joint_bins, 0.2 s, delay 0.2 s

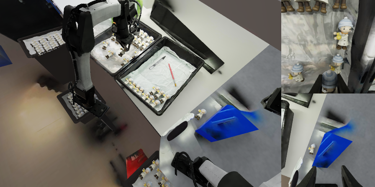R joints -13 77 99 -85 -7 -11, 272 -352 314, 46 1 -89, 0 -100 -1, 42. L joints 1 113 97 -76 4 13, 368 308 118, -2 -8 -100, -20 -98 8, 25. Camera -84 -76 715, 37 23 -90, 53 -85 0

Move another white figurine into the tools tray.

128 128 128 128 128 128 114 128 130 119 135 128 127 0
